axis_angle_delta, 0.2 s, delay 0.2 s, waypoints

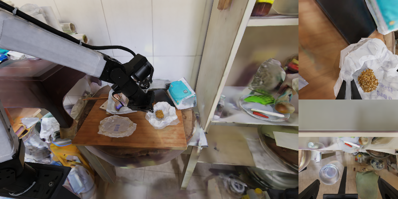R 277 -446 308, 47 0 -88, 0 -100 0, 92. L 283 56 51, 25 -40 -88, -23 -91 34, 6. Camera -90 -5 418, 76 13 -63, 12 -99 -6

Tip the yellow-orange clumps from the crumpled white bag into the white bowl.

right position: 0.0 0.0 0.0
left position: 0.2 -0.1 0.3; rotation: 0.06 -1.00 -0.01 0.7; gripper: 0.0
